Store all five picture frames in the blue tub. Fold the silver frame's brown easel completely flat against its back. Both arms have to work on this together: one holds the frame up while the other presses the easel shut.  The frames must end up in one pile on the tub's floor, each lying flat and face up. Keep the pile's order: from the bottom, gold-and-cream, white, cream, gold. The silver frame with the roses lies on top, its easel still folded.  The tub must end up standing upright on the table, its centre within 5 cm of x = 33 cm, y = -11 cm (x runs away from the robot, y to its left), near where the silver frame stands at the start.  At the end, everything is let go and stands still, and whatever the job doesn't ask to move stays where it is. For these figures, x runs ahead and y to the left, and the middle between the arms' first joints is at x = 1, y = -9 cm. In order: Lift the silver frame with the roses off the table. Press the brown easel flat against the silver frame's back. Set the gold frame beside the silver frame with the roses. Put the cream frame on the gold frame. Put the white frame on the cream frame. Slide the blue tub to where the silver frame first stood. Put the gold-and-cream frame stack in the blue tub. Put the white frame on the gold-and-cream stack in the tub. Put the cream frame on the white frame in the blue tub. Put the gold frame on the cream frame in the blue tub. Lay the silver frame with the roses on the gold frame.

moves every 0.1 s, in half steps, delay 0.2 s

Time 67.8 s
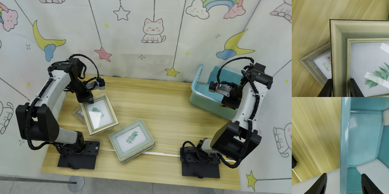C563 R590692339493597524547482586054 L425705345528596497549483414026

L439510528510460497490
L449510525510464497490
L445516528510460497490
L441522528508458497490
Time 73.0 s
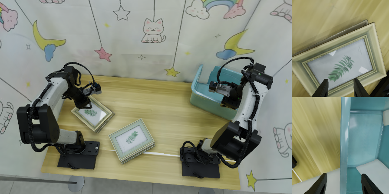C563 R590692339493597524547482586054 L425715342529596497544484412037

L570484478508552497500
L572482478508550497500
L572482480508550497500
L572484480506550497500
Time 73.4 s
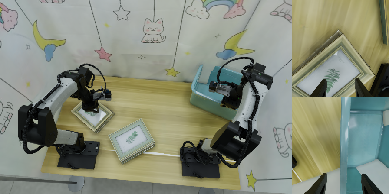C563 R590692339493597524547482586054 L436713337527596488517483403042

L570486480504550497500
L570492478502550498500
L570494478500550498500
L572496478502550498500
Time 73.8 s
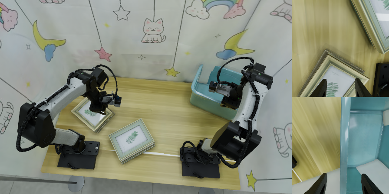C563 R590692339493597524547482586054 L446709333525596484493485401042

L572494478502550498505
L574494478502552498505
L572494478500552500500
L572496478500552500500
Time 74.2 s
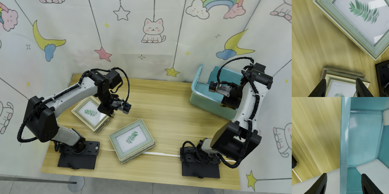C563 R590692339493597524547482586054 L459707329519596477463486408046

L569498477500552500500
L568498477500552500500
L566500477500554502500
L562504480500554502500
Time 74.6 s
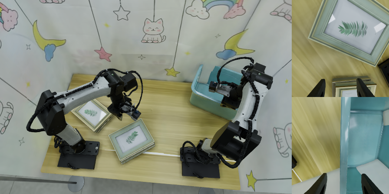C563 R590692339493597524547482586054 L469704326514595473442486420046

L560510480500552502500
L558516480503548504500
L537518489503534504500
L531526492503520504500
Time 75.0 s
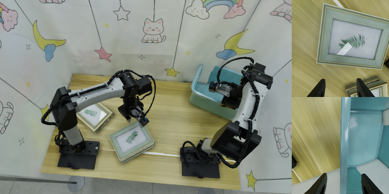C563 R590692339493597524547482586054 L482703322506595470421486440046

L526532497503510504500
L532536500503504504500
L534538499
L534534501
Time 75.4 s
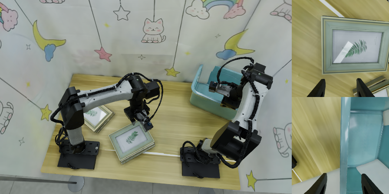C563 R590692339493597524547482586054 L486704319503595469417485447046

L535530505506498499500
L535528507506498497500
L538530509507496495500
L536530509505496495500
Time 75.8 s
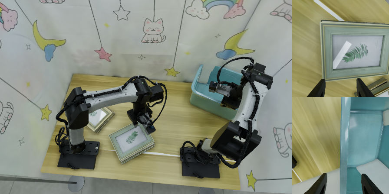C563 R590692339493597524547482586054 L489706317500595468416483449046

L538530509505496495500
L534530512506496497500
L530526512505496495500
L526522513505496495500
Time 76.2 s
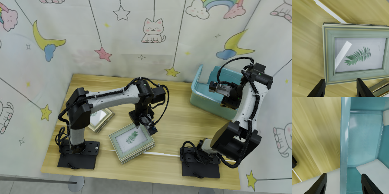C563 R590692339493597524547482586054 L491708316500595468416483449046

L524522515505496495500
L522520513505496495500
L522520513505496495500
L522520513505496495500
L522520513505498495500
L522520513505498495500
L520520513506498497500
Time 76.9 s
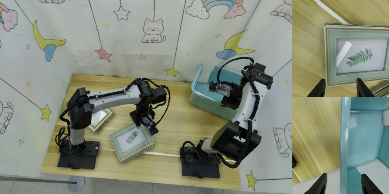C563 R590692339493597524547482586054 L491708316500595468416483449046

L516518512
L515518510
L515516510
L515516510
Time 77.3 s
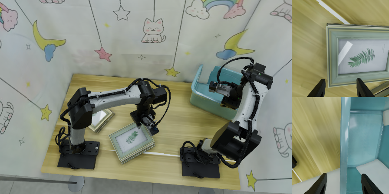C563 R590692339493597524547482586054 L492709317501595468416484449046

L514516512
L514516512
L512514511
L509512509
L509510509
L507510507
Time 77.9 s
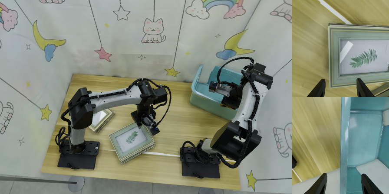C563 R590692339493597524547482586054 L493709317501595469416485448046

L505508505
L505506505
L505506505
L505506505
L505506505
L505506505
L504506503
L504504503
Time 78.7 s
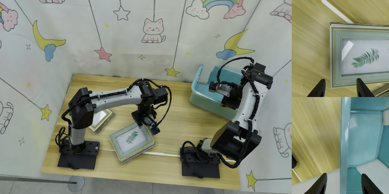C563 R590692339493597524547482586054 L494710318501595470416485448046

hold
hold
hold
hold
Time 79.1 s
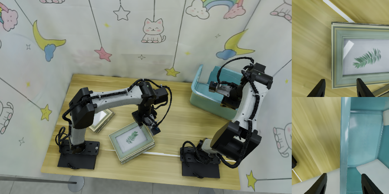C563 R590692339493597524547482586054 L494711318502596471416485448046

L502522498
L502544498500504500500
L499566494
L495580493498506502500
L495562495498506502500
L499548496
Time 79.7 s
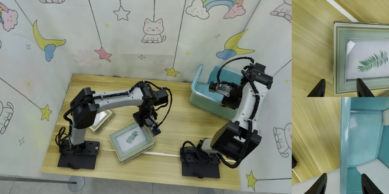C563 R590692339493597524547482586054 L494718318501596470416485448046

L500542498
L493544495
L489546493
L489540493
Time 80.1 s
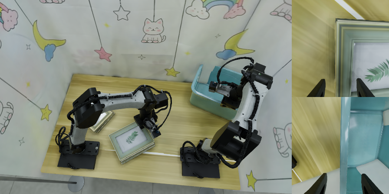C563 R590692339493597524547482586054 L496724318502596471416486448046

L491528495
L491526495
L489526493
L489526493
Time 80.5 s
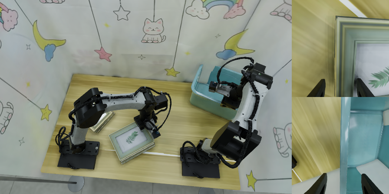C563 R590692339493597524547482586054 L495725318502596471416486448046

L489526493
L489526493
L489526493498504502487
L489526493498504502487
L491526495500504500492
L496526499
L498526498
